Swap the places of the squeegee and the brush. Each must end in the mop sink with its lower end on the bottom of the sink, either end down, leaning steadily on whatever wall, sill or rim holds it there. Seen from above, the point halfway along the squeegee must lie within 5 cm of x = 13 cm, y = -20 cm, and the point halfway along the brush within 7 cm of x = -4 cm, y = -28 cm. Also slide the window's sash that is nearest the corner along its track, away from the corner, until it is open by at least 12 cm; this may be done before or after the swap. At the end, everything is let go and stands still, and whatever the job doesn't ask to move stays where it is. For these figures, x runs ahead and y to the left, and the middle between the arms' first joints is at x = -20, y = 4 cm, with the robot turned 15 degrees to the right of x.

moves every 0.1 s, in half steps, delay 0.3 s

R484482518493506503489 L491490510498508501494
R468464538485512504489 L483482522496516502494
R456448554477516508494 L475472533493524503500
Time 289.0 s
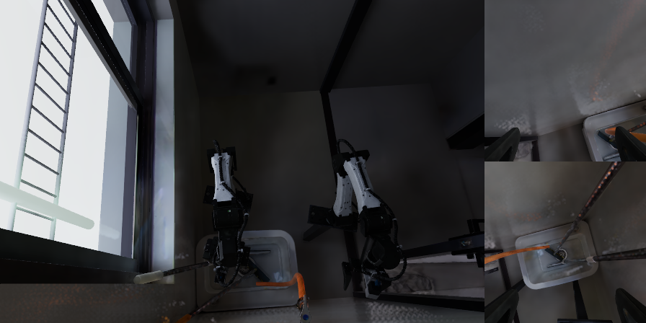C569 R491798270497587451401505515094 L600792251480556420402497522094

R457450551479516507500 L477472532493524503500
R451450554478518509489 L468462538490528502493
R445456554481522512489 L463456540490532502493
R438452559480524513494 L458448544488534503500
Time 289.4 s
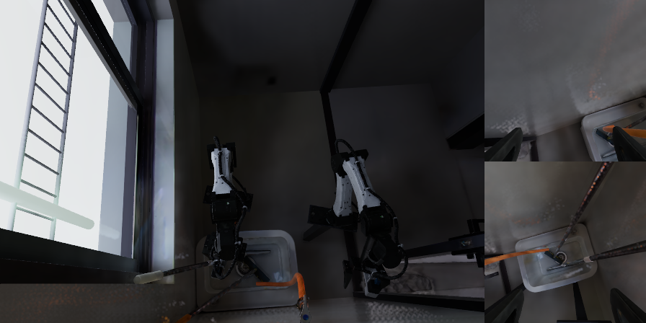C569 R488793273495583445402506517084 L600792253477556421403496525089

R432448564478528516491 L456444549486538504493
R430444565477530517491 L451446554486540504493
R435450556478526516495 L452452551489538505500
R432446551479528518489 L446454556489542505492
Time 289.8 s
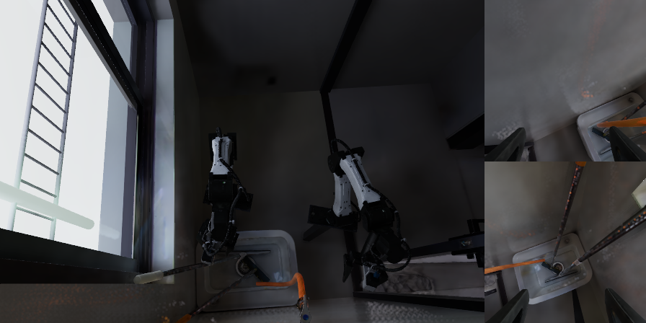C569 R481785279487576436404505526072 L597789257467553422407495536081

R431442547476530519489 L441452560487544506492
R442444538477526518494 L447458553489540505500
R440434537474528520491 L439456556488542507492
R432426535471530523491 L435454561488544507492
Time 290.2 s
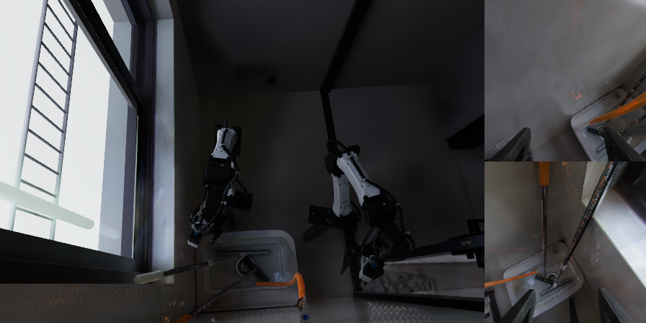C569 R470779287473569432408503540058 L592783262455549426413495549071

R442432527472526521495 L444460552490536507500
R441428530471528523491 L434458554491538508492
R440424532470530526492 L425458558491542508492
R449434528475526522500 L435462552492536508495
